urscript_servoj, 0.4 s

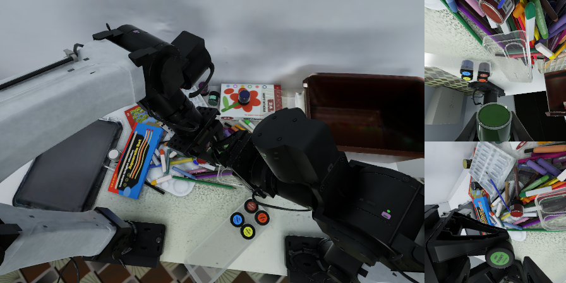R joints 53 55 40 -29 -3 85, 170 4 176, 39 62 -68, -33 -60 -73, 59. L joints -29 89 68 -70 35 -89, 181 28 150, -30 -49 -82, 86 -50 -1, 33. Camera 50 2 557, 36 8 -93, 8 -100 -5
servoj([0.9256, 0.9571, 0.7011, -0.4976, -0.0585, 1.4759]) # right
rq_move(96) # right
servoj([-0.5091, 1.5590, 1.1842, -1.2244, 0.6186, -1.5523]) # left
rq_move(167) # left

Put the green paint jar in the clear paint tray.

servoj([0.9260, 0.9606, 0.7023, -0.4806, -0.0658, 1.4787]) # right
rq_move(94) # right
rq_move(184) # left
